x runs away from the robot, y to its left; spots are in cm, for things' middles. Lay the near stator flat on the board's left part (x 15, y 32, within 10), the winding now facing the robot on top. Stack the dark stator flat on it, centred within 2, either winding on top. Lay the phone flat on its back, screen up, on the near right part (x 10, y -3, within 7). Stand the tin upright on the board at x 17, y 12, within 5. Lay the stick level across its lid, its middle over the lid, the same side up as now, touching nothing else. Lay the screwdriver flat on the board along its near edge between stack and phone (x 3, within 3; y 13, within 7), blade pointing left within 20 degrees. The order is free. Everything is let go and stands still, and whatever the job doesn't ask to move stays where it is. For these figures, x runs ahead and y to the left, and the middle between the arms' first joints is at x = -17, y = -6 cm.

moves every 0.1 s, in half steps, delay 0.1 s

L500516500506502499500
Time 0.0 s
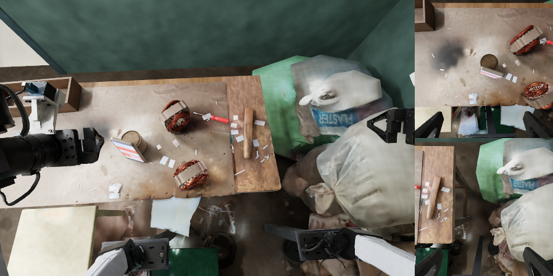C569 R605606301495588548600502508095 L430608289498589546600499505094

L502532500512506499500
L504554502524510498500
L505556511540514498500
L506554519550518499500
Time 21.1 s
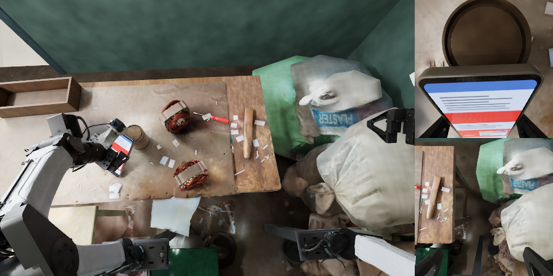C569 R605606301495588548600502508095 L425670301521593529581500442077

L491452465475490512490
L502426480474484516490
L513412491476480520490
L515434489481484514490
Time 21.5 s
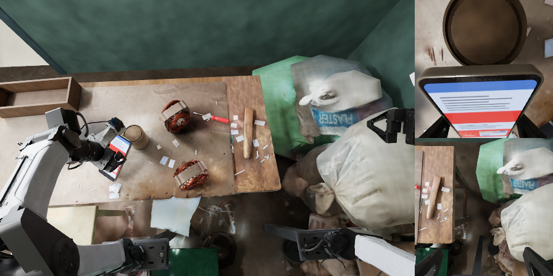C569 R605606301495588548600502508095 L425663299514597519584498445077

L506462480485486509490
L494486475489488505490
L490490481493490505490
L491488489498494504490
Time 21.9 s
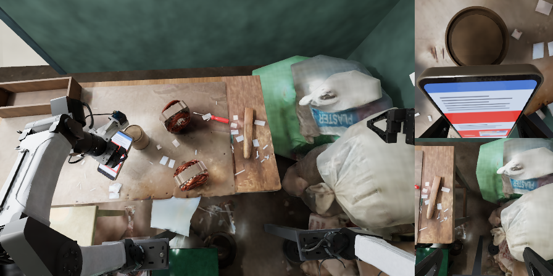C569 R605606301495588548600502508095 L427659298511598514585497448077

L491488493500494504490
L492488495
L492488499
L496492502
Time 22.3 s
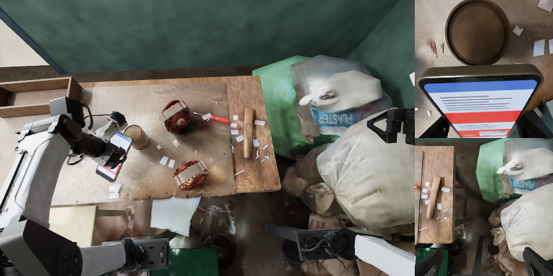C569 R605606301495588548600501508095 L426658296510599513587498450077

L498496502
L498498504
L500498504
L500498504
hold
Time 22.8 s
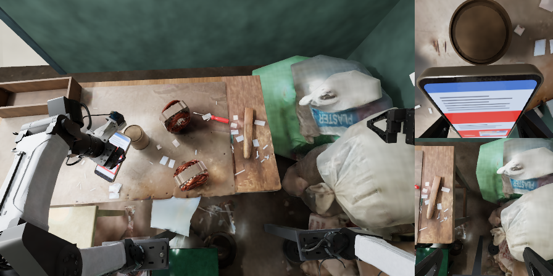C569 R605606301495588548600501508095 L426658296509599513587499451077

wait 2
L516492503496496500490
L530484507494492497490
L551474509488486497490
L570470506482482494490
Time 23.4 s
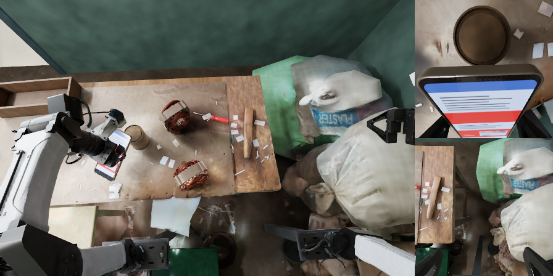C569 R605606301495588548600501508095 L429654298509599514588499453077

L578474501476478494490
L579480497470472493490
L579492493468470493490
L581498493467468493490
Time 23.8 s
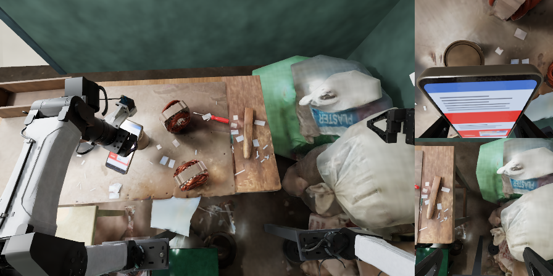C569 R605606301495588548600501508095 L441646302510599510592495461077

L581500493468466493490
L581502495470466493490
L583504495472466493490
L587506498474466494490
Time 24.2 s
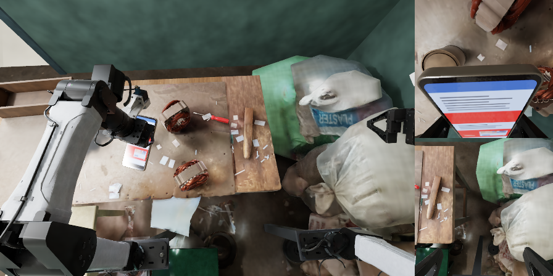C569 R605606301495588548600501508095 L454643304511599503596490474077

L590508500475466492490
L590510502475466492490
L590514502475466490490
L590514502477466492490
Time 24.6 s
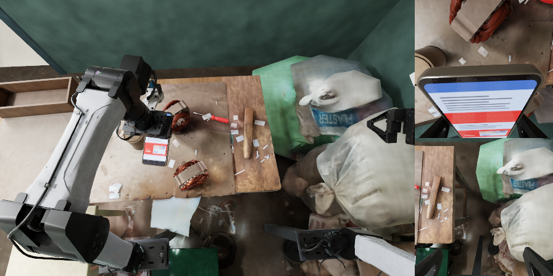C569 R605606301495588548600501508095 L467641307514599500598486488077

L592516500477466492490
L592516502477466492490
L592520502477466492490
L590522502476466494490
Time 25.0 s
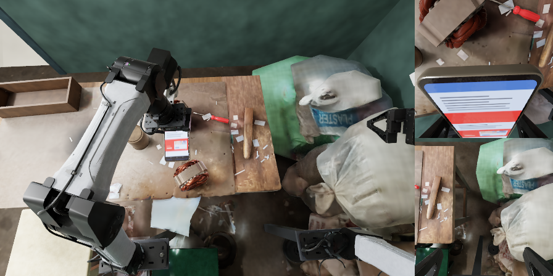C569 R605606301495588548600501508095 L481639310518598498598482503077

L590526502478466496490
L592528500478468496490
L591536498480468500490
L589542498480468502490
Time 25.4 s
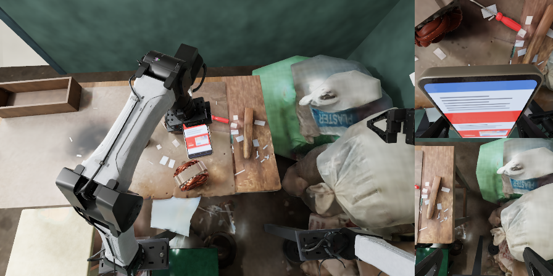C569 R605606301495588548600501508095 L496639312521598498596480517077

L581558493481470508490
L575570491483474514490
L552590483486480523490
L534602483491486529490
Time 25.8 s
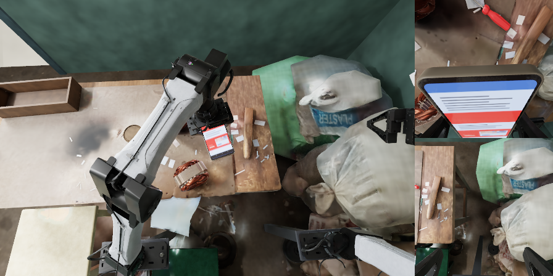C569 R605606301495588548600501508095 L509645311518598495594484528077

L516612483491490531490
L505620486489494531490
L501628492482496522490
L499628492476498516490
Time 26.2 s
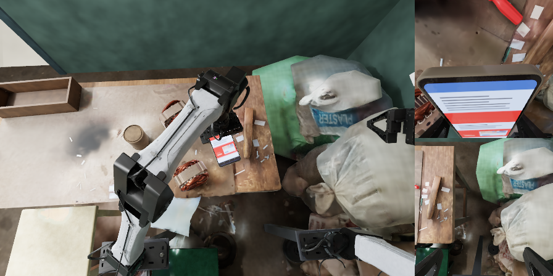C569 R605606301495588548600501508095 L512657309508599492595495531077

L497600492481500510490
L497590488477500506490
L495580486478500502490
L493580485474500502490
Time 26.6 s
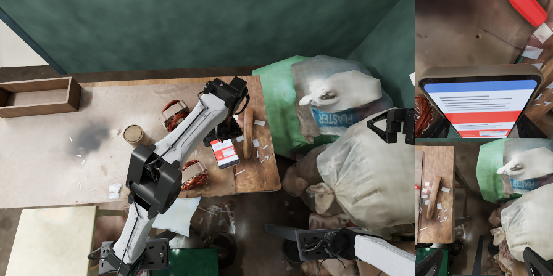C569 R605606301495588548600501508095 L512667309506599487595498532077

L493576485476502502490
L493568483480504502490
L497556484484504501490
L499548484486504501490
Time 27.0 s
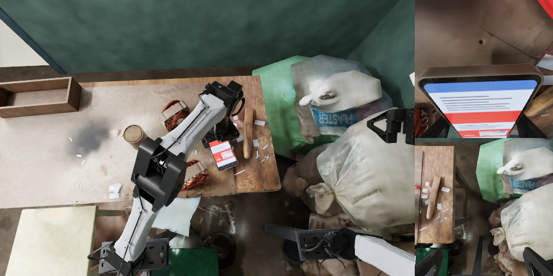C569 R605606301495588548600501508095 L512673310507598482594500533077

L496552482486504501490
L494554479484504503490
L490556479484504505490
L490558477484502505490
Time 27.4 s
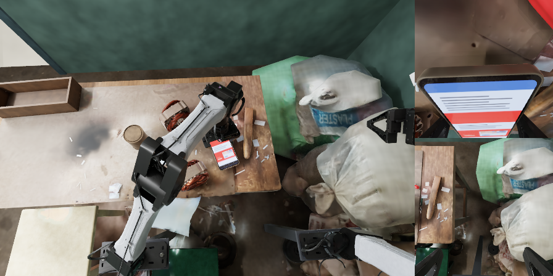C569 R605606301495588548600501508095 L513675310509598482594498533077

L490556477486502505490
L490552475486502505490
L490546475485502507516
L490540477486502505516
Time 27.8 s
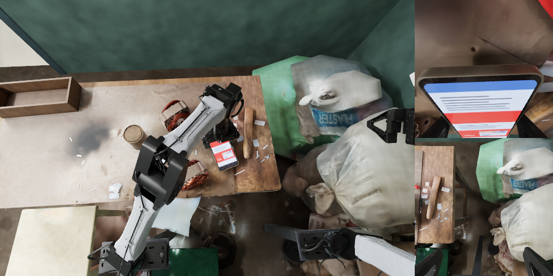C569 R605606301495588548600501508095 L513677310509598481594498533080

L490540477486502505512
L488540477485502507500
L488540477487502507500
L488540479487502507500
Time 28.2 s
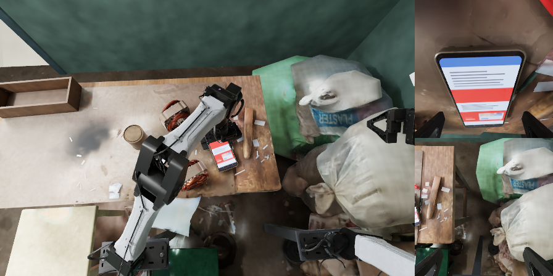C569 R605606301495588548600501508095 L513678310509598480594498533092

L488534481489502507500
L493520489494502503500
L496504496
hold
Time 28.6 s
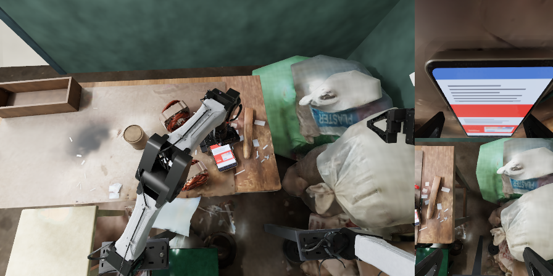C569 R605606301495588548600501508095 L512682308507597475595501532092

hold
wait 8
L498498498500500502494
L498498498500500500494
L500498498500500500488
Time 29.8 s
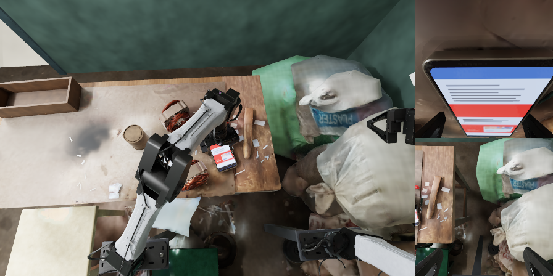C569 R605606301495588548600501508095 L512682307507597475595501532087

L500498500500500500488
L500498500500500500488
L500498500500500500488
L500498500500500500494
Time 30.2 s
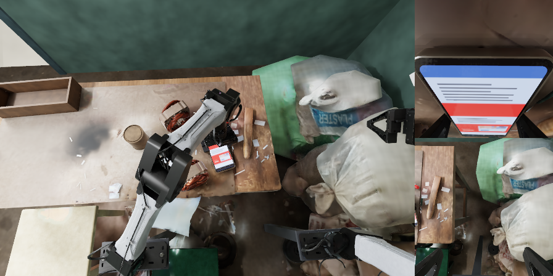C569 R605606301495588548600501508095 L512682307507596475595502532076

L500498502500500500494
L503498494500500500494
L505498488500500500504
L505498488
L508498483
